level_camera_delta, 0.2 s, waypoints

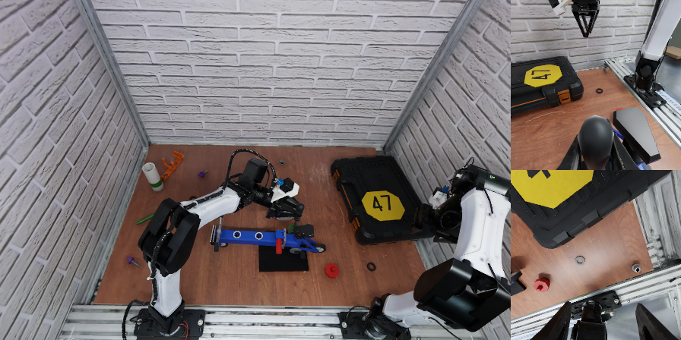R 500 671 312, 1 100 2, 90 0 -44, 60. L 147 693 397, 93 22 -29, -29 -2 -96, 25. Camera 891, 1 78 63, 100 -2 0

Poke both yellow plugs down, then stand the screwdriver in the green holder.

R500500500500500500499 L500480499505500496475
